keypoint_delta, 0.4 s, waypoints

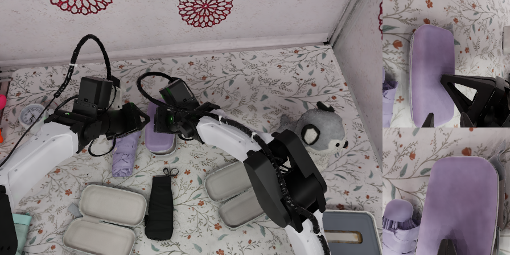R -93 774 439, -47 79 40, 88 46 14, 0. L -139 712 408, 50 74 45, 82 -57 4, 27. Camera 833, -1 88 48, 100 1 0

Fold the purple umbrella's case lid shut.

R502510499502504497502504497 L500500500504497500496503500
